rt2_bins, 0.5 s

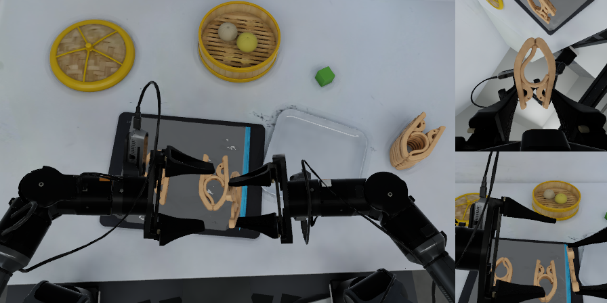R 146 -29 278, 1 97 -24, -81 -13 -58, 63. L 147 33 310, -1 -98 -19, -66 15 -74, 99. Camera 3 26 901, 34 -6 -94, -3 -100 5

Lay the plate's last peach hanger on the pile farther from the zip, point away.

0 119 130 155 153 114 130 108 129 125 134 109 142 135 0
